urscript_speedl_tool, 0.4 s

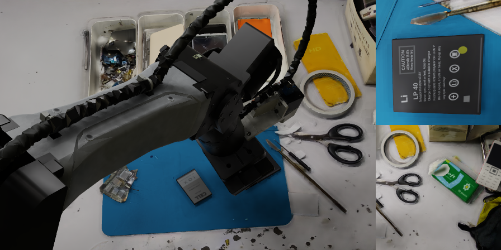R 286 382 272, 1 87 48, 100 0 -1, 93. L 40 635 293, 21 97 12, 50 0 -87, 88. Camera 704, -4 88 48, 100 4 0

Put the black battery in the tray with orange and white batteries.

speedl(in_tool([0.000, 0.000, 0.000, 0.00, 0.00, 0.00]), a=5) # right
rq_move(0) # right
speedl(in_tool([-0.001, -0.001, 0.000, 0.00, 0.00, 0.00]), a=5) # left
rq_move(13) # left
